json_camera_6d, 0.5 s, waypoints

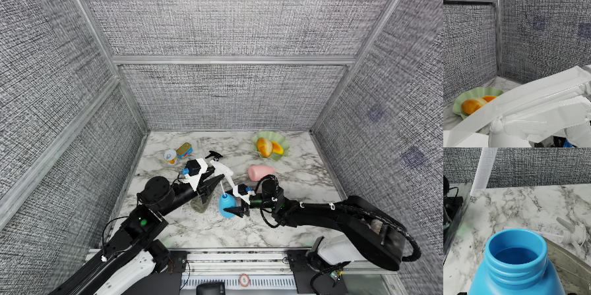R 23 220 654, -98 8 19, 7 -75 65, 65. L -11 81 509, 83 -43 35, 55 64 -53, 30. Camera 796, 0 -64 -77
{"right": {"position": [0.023, 0.220, 0.654], "rotation": [-0.197, -0.652, -0.732, 0.065, -0.754, 0.654], "gripper": 0.065}, "left": {"position": [-0.011, 0.081, 0.509], "rotation": [-0.005, -0.631, -0.776, 0.555, 0.644, -0.527], "gripper": 0.030}}

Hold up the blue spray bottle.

{"right": {"position": [0.013, 0.225, 0.646], "rotation": [-0.090, -0.632, -0.770, -0.006, -0.773, 0.635], "gripper": 0.024}, "left": {"position": [-0.012, 0.081, 0.509], "rotation": [0.003, -0.637, -0.771, 0.551, 0.644, -0.530], "gripper": 0.000}}
